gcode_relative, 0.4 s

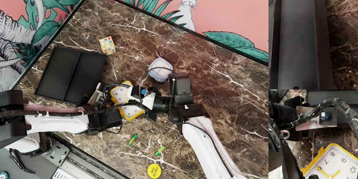R 279 73 137, -22 85 -48, 97 24 -2, 0. L 233 253 28, 50 58 -64, 16 -79 -59, 37. Camera 134 -11 753, 29 15 -94, 47 -88 0

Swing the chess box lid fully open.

T1 G91 G1 X0.6 Y0.3 Z0.3
T2 G91 G1 X0.4 Y-0.3 Z0.4 A0.1 B0.2 C-0.1 S36.3
